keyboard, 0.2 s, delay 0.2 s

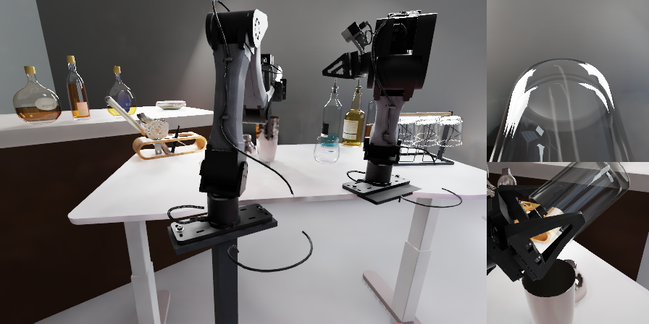R 269 -32 821, -81 21 54, 56 1 83, 91. L 97 -1 927, 27 -34 90, 96 0 -28, 74. Camera 276, 0 30 95, 100 0 0

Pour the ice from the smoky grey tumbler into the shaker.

L> r9 w5 k5 j1 x41
